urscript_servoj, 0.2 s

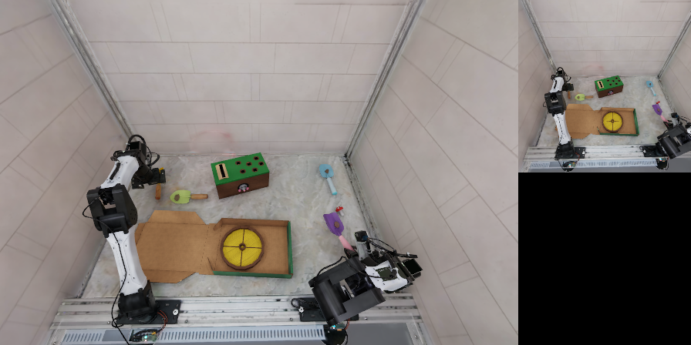R joints -71 65 29 -52 -54 -88, 175 -407 86, 77 23 -60, -29 96 -1, 25. L joints 13 133 118 -61 -1 -3, 501 417 72, 24 7 -97, -25 97 1, 92. Camera -122 -58 893, 64 -2 -77, -2 -100 1
servoj([-1.2441, 1.1261, 0.5078, -0.9034, -0.9443, -1.5295]) # right
rq_move(187) # right
servoj([0.2252, 2.3151, 2.0642, -1.0709, -0.0168, -0.0530]) # left
rq_move(2) # left

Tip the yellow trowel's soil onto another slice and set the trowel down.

servoj([-1.0659, 1.1608, 0.5401, -0.9742, -0.9712, -1.6007]) # right
rq_move(255) # right
rq_move(1) # left
